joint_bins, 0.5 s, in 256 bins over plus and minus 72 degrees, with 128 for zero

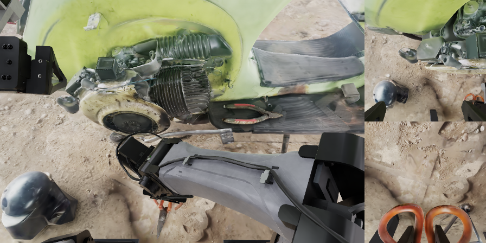R joints 58 99 56 -43 2 68, 155 36 210, 5 2 -100, -18 -98 -3, 26. L joints 13 75 99 -84 6 11, 272 255 516, 49 1 -87, 1 -100 -1, 92. Camera 47 2 755, 52 0 -86, 1 -100 1

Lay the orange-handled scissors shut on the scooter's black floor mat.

111 110 137 103 127 75 58 128 128 128 128 128 128 255
